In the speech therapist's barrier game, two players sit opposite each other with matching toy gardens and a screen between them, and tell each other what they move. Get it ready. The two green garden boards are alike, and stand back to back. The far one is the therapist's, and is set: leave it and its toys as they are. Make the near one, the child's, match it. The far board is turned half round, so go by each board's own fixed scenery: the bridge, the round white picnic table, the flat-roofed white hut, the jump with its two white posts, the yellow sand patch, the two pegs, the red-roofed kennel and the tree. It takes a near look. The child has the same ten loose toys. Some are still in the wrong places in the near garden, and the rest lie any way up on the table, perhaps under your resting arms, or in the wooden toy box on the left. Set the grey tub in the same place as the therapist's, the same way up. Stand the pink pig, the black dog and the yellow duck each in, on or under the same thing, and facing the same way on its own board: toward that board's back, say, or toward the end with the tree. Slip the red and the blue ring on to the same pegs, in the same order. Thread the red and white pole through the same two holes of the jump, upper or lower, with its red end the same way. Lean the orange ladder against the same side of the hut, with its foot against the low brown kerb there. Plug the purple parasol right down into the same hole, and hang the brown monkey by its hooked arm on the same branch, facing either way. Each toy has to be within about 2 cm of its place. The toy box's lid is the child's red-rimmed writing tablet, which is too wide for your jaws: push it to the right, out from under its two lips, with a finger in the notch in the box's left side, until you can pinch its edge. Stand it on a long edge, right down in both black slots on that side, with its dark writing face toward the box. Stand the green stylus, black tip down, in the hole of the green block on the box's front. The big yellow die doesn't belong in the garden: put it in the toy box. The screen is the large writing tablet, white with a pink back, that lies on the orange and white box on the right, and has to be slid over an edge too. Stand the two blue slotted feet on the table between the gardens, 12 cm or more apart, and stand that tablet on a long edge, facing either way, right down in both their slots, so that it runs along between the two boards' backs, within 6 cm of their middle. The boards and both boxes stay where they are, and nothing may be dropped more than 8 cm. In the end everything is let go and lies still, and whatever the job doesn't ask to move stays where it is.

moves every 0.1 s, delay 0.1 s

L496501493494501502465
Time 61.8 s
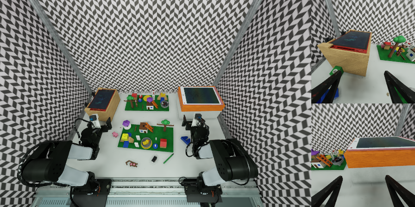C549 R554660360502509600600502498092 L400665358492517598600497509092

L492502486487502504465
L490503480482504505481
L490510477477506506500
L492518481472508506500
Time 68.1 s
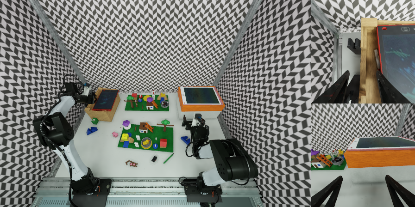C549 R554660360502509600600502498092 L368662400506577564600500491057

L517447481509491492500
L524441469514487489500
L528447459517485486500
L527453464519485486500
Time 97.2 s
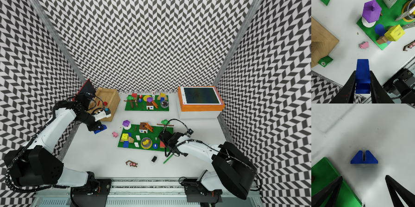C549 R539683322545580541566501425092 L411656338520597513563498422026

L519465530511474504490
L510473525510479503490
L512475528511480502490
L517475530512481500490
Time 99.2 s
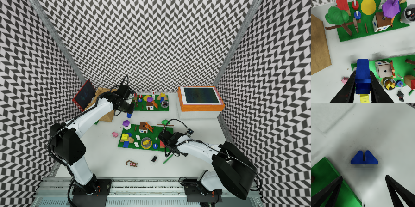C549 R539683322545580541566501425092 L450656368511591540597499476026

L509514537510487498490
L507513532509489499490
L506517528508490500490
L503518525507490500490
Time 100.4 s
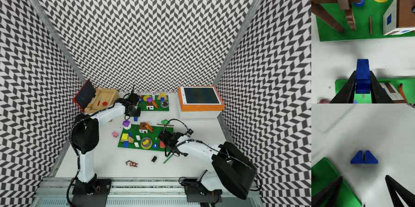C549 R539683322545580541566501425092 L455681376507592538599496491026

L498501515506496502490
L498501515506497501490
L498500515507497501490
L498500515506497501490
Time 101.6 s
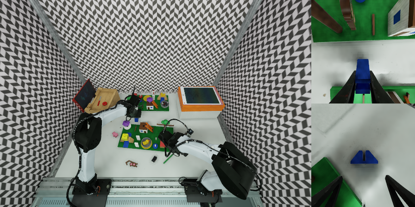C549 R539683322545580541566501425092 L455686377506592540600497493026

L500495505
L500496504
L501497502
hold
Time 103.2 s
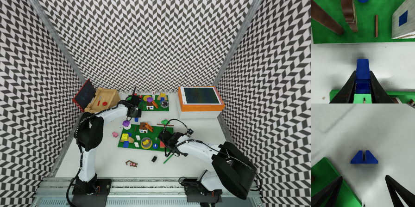C549 R539683322545580541566501425092 L454688379503592540600499494026

L500508497498501501490
L499508498
L499508498
L499505498
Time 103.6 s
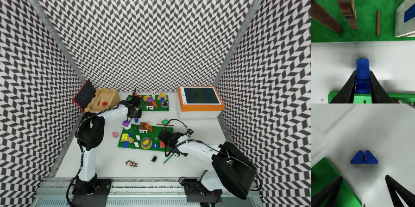C549 R539683322545580541566501425092 L454690378503592538600499494026

L500502499
hold
L500502499
L500502499
L500502499
L500502499
L500502499
L500502498
L500502498
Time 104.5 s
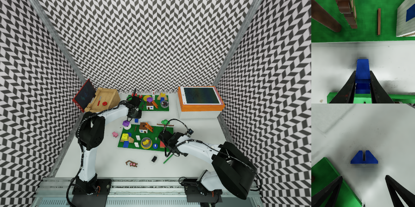C549 R539683322545580541566501425092 L454691378503592538600499494026

L500502498
L500502498
L500501498
hold
hold
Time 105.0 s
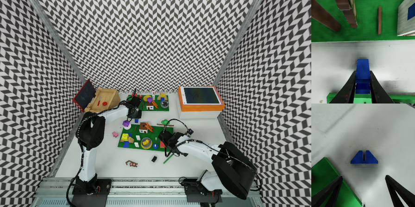C549 R539683322545580541566501425092 L454691378503592538600500494026

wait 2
R507509504499499500500
R513517508499498499500
R514519508
R514520508
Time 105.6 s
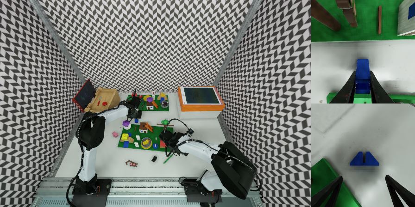C549 R541685322545580541567501425092 L454691378503592538600500494026

R509517509499498500500
R509516508
R506512505
R505511504
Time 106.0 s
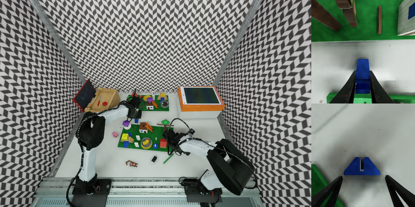C549 R544690325546579540567499426092 L454691378503592538600500494026

R504510503
R506512502498500501500
R505510501
R503506503500500501500
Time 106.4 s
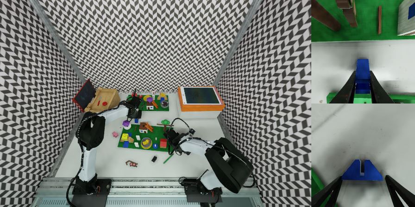C549 R545691326545580541568499426092 L454691378503592538600500494026

R501503505
R500502506502501501500
R501502504
R501501503
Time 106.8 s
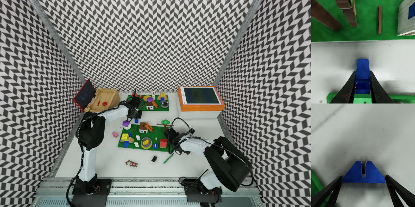C549 R545692327545580541568500426092 L454691378503592538600500494026

R501500503
R501500503
R501500503
R501500503
R501500503
R501500502
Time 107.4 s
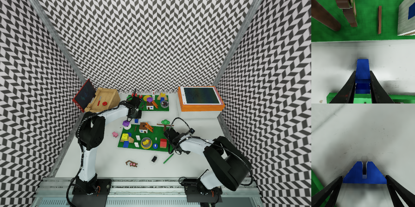C549 R545693327544580541567500426092 L454691378503592538600500494026

hold
hold
hold
R501500500500500500473 L500500500500500500522
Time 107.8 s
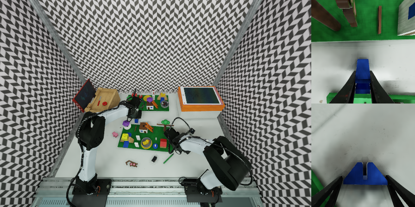C549 R545693328544580541567501426092 L454691378503592538600500494026

R501500500500500500473 L500500500500500500522
R499483499499498499485 L502479494499501500517
R498466497498497499490 L504457489498503499500
R488451500501491500490 L503444486496505497500
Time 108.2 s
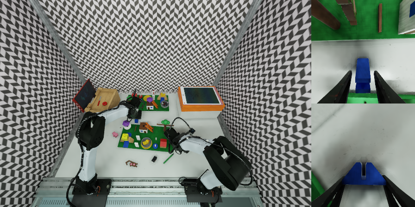C549 R545693327545580541567500426076 L454691378503593537600500494047

R480443502506486502490 L504435487496506495500
R474455498507480501490 L505445477492510491500
R471468493507476500490 L505462465486514490500
R468476493507475499490 L506475455482517488500
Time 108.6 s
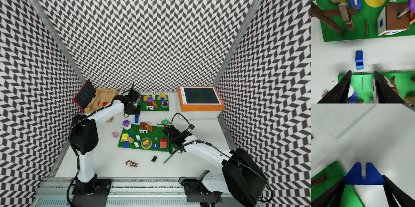C549 R539678328536579550576507435076 L457673373511593534599493487048

R466478494509474500490 L507477454481517486500
R463478496510475501490 L509474454483517484500
R461478497512475502490 L511470454485517482500
R471481500510482502490 L509474465489513485500
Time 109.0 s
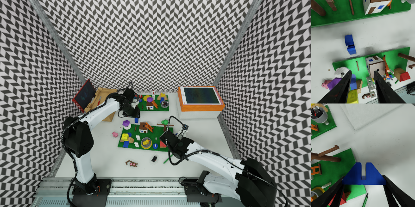C549 R528673324520576561590510458076 L459668361527595515594478475048

R471482499511483502490 L508475464489512485500
R469481498511483503490 L508477461488512485500
R470482497511484503490 L507480464488510487500
R468480497512483504490 L507477461488510485500
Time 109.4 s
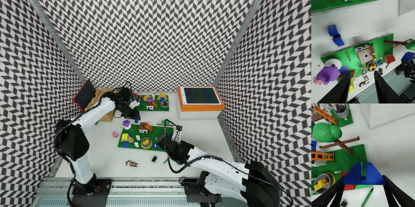C549 R519670322507573568596513476076 L462661351541591503586462467048

R466479496513483505490 L508475458488510483500
R469480496512485505490 L506477462489509485500
R466478494513483506490 L507475461489509483500
R463476493513482507490 L509473459488510481500
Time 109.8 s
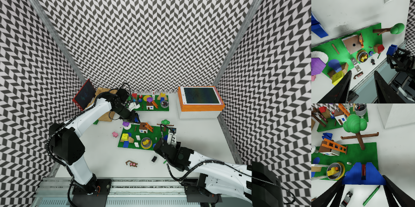C549 R511668318493570571599515495076 L464655341552585491577448463048

R468478494512485507490 L507478464489508484500
R463476491513483508490 L508477463489508481500
R460476487513480509490 L510477462489508477500
R467478490511484509490 L508481470490507481500
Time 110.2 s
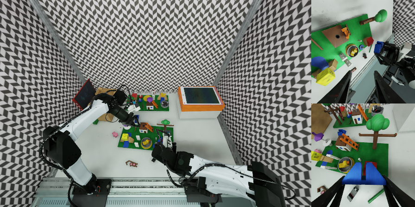C549 R502667314479565573598516513076 L466650331563575480565434462048

R467475489511484510490 L511484472493507479500
R466475487511483510490 L514487474495507478500
R470478487510485509490 L511490478496505482500
R472477489510486510490 L512493482496504485500
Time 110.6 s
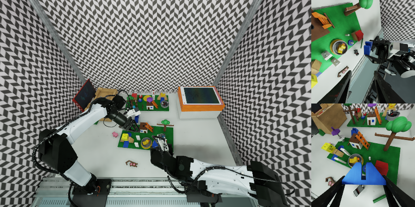C549 R495665310466560573594516530076 L469649322573562470552422464048

R475476492509488510490 L513496485495502487500
R475475491509488511490 L512500484494502489500
R476475491508488511490 L512500485494501491500
R478476492507490511490 L512497488494501491500
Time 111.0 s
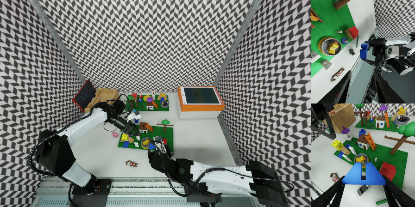C549 R491664308459556572591514540076 L470650318577555467545417466048

R480477493506491511490 L510495490495500492500
R480477494506491510490 L507493494496500494500
R480478493507490510490 L505492496497500495500
R479479493508489509490 L504491497497500496500
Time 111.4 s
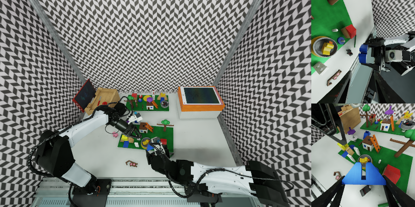C549 R488663306453552571587514547076 L472652316579551465541414469048

R478479492509488509490 L504491496497500496500
R480478494508491510490 L503492496497500496500
R482478495506493510490 L503492496497501497500
R485479496504495510490 L503493496497501497500
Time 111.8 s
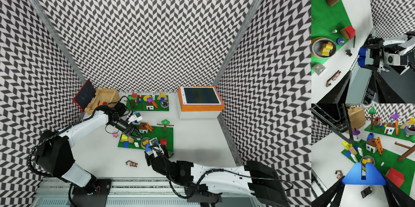C549 R486662305448549570583511554076 L473651316580549466540414469048

R487481496503496509490 L502495497
R487483496502496509490 L501497498
R488483496502496509490
R489484497502497509490
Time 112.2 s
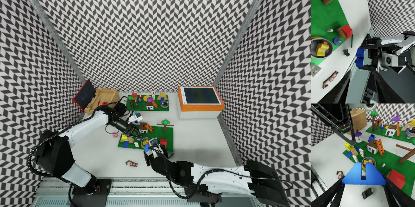C549 R485661305446547570582511556076 L474650315581547464537412470048

R492486498502498507490
R495489499501499506490
R497492500501500504490
R499496500
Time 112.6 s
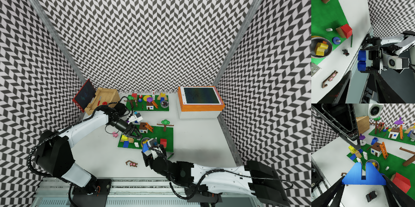C549 R482658304442543569580515558076 L474650315581546464537412471048

hold
hold
R502502501
R502501501
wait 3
L509507499502499501500
L517512498503498501500
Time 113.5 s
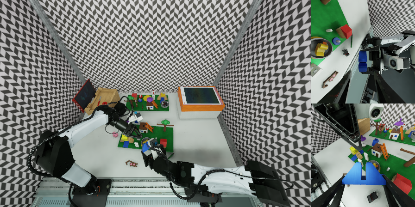C549 R482657304441541569580516558076 L474650315581546464537412470048

L516512498503498501500
L514513496502497502500
L511511497502497502500
L510511494501497503500
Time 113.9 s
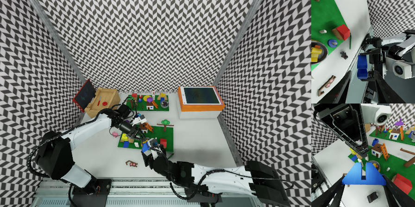C549 R482657304441541569580516558076 L479652313581546463536412469048

L508509495501498503500
L506509497501497502500
L505508498501497502500
L505509497501498502500
